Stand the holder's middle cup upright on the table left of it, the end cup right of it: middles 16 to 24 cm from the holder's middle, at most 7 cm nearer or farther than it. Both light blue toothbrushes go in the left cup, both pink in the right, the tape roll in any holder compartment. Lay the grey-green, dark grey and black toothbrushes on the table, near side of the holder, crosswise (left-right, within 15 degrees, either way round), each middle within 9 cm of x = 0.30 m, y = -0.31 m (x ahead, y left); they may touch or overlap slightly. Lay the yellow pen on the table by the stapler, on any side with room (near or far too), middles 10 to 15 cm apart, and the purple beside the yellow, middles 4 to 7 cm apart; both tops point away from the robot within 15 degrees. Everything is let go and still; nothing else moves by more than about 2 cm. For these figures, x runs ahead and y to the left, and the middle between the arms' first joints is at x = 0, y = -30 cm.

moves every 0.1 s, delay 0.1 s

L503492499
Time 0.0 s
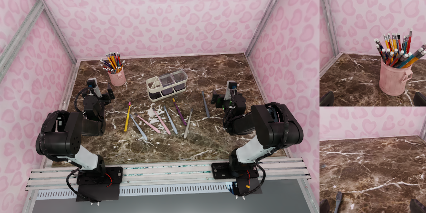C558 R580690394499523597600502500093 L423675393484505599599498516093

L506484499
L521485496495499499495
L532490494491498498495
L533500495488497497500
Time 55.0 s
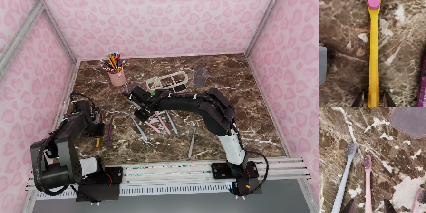C558 R475704365468591527564499577033 L420714342499598520600500504023

R500512501
R500514500
R501515500
R501515500
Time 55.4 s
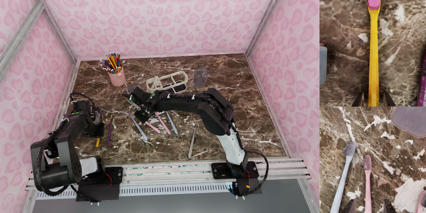C558 R475706365468591527564499577033 L420714342499598520600500504023

R501514501
R500513501
R500513501
R500514500
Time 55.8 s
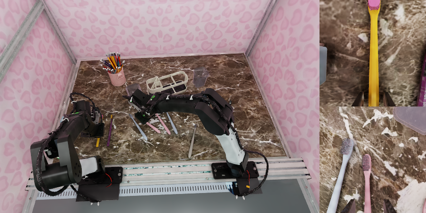C558 R475709365468591527564499577033 L420714342499598520600500504023

R500514500
R500514500
R500514500
R501514500
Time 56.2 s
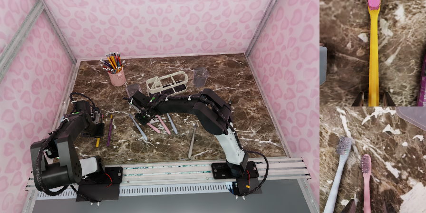C558 R475713365468591527564499577033 L420714342499598520600500504023

R501514500
R501514501
R501516500
R502518499
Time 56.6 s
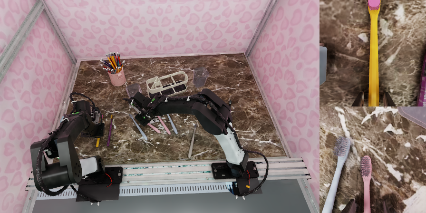C558 R474714365467590528564500577033 L420714342499598520600500504023

R504521498
R500500500500500500500
R500500500
hold
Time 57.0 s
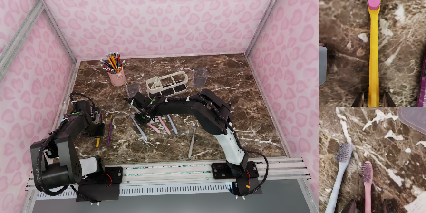C558 R473714366465589529564500577033 L420714342499598520600500504023

hold
R501501500499500500467
R501500500499500500467
R501500500500500499486
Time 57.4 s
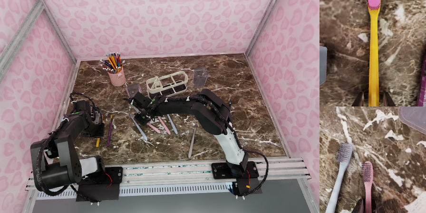C558 R473714366465589529564500577010 L420714342499598520600500504023

R501500499500500499495
R501500500500500499495
R502500501500501499495
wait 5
R502485501501501500495
R502470501503501501495
R501464501503502502495
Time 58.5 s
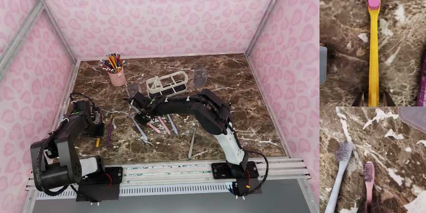C558 R473714365466590528564500577006 L420714342499598520600500504023

R501450504507503506495
R499438508511504510495
R499431509514505513495
R500447506512504510495
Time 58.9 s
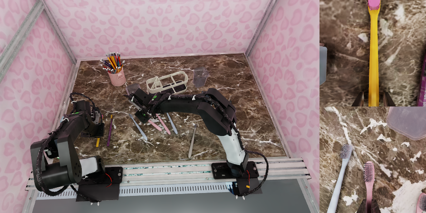C558 R475701367464587534566498575006 L420714342499598520600500504023

R503454507511504510495
R505457509512504509495
R509450511513505511495
R505453511512504511495
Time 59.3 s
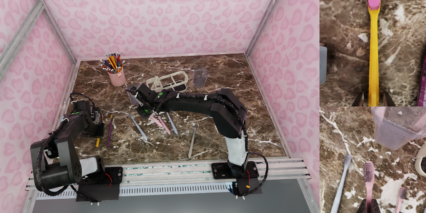C558 R477693368461582541568495573006 L420714342499598520600500504023

R511443519515505513495 L501486501
R519439526518506514495 L503472501
R527441530519507514495 L511466506501499501500
R527442532519506515495 L520468509502497501500
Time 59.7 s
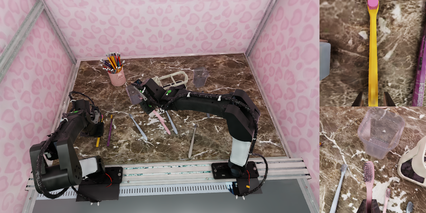C558 R483680374456572553573494568006 L421708343499598521600500503023

R523446530519505514495 L526476506501495500500
R513459521515502511495 L517485502500493500500
R514463521514502511495 L519488506501491500500
R518463524515502511495 L526489511502490501500
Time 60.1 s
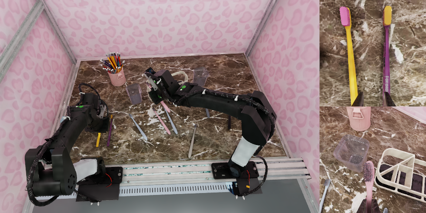C558 R490671382454563563577493564006 L429703345499598521600500502023

R523460526517503512495 L536487516504490501500
R517461521515502512495 L525490514503490500500
R516460521516501513495 L524493514504488500500
R517461522516500513495 L526494516504487501500
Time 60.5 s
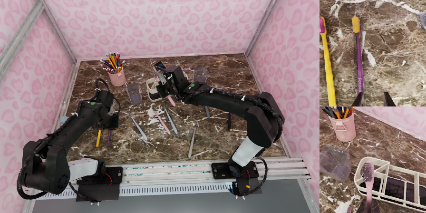C558 R499667390455554571581491558006 L440701347499597522600500504023

R523462525517500513495 L537494519505489501500
R517464520515500512495 L527494519505490501500
R516463520517500512495 L526494520506489500505
R517463520518499513495 L529494521507489500505
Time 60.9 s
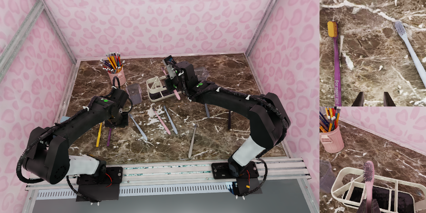C558 R507664398455545577584492554006 L450700350496597523600502509024

R523464524519500513495 L538494523507490500500
R519464519517500512495 L529495520507491500500
R517462519518500512495 L528495521507490500500
R517462519519499512495 L530496520507490500500
